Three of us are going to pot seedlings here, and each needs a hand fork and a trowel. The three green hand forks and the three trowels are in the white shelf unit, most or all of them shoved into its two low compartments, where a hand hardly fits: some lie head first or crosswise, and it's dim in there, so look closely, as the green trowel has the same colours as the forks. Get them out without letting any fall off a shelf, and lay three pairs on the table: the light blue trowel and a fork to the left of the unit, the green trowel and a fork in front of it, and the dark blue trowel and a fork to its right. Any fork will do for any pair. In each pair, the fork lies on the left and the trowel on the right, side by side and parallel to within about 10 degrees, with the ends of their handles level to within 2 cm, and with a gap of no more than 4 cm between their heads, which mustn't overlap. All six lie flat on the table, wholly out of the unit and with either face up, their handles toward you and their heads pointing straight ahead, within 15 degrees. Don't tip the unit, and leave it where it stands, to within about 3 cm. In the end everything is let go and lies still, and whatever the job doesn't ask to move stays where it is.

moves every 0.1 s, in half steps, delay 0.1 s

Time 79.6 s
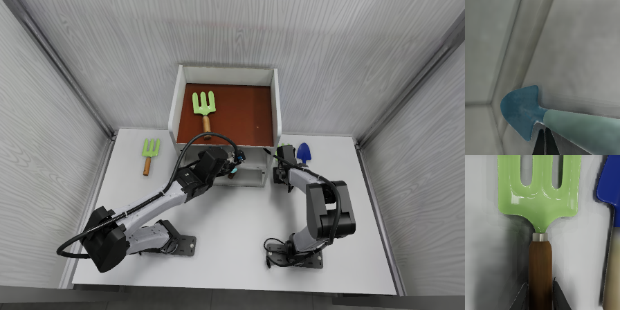C560 R561741365520590538598481496021 L489698367516555582533575443000

L508502511
L503500504
R502500500500500500540 L492496489
R502500500500500500540 L487494478
R500500498500500500523 L480490461
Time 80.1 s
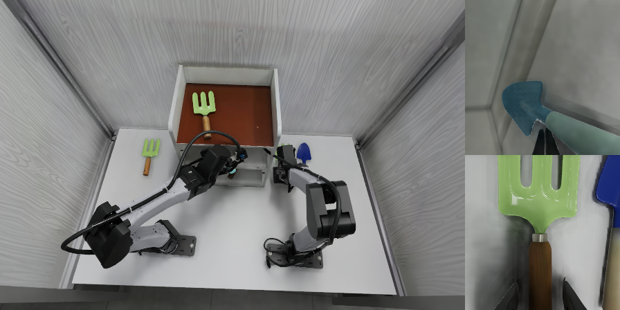C560 R561740366521590539598480495060 L490697368516555582533575443000

R497504495 L475492450
R497494496 L472494434
R499486494 L468502425
R497472496 L469508419497490496500
R496458503 L472510416498484492500
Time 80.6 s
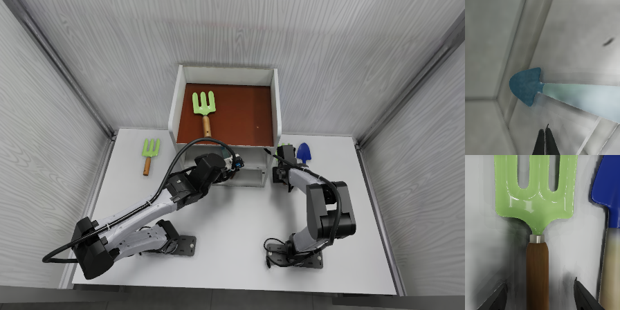C560 R562740364521591536598479496063 L487692355520555581531575442000

R497458513 L476514444498480492500
R497434523510500500500 L484508460504468481506
R499414523510500500500 L489502466507460472506
R497402527513500502500 L498496472509456463511
R498400529515500501500 L503486485511450455509
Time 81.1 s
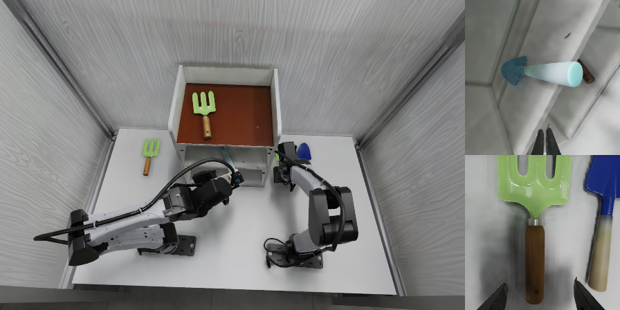C560 R561733362521592533598479497063 L488693342516554583542572445007

R497428525515500501500 L507482494513448452513
R498452521512500500500 L507484496514450450509
R499470515508500500500 L510486500516450450513
R499472515508500500500 L511488502516452450509
R499470516508500500500 L515486505520454449512
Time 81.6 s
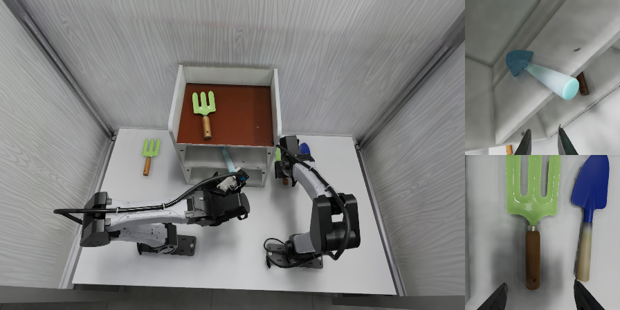C560 R561727364520592534598480497063 L493693340504548588569562463027

R499472516508500500500 L515488505520456449509
R500476512508500500500 L518490507520458449512
R501484506 L518492509520458449508
R501492504 L518492509522460448505
R500496502 L520494510522462448500
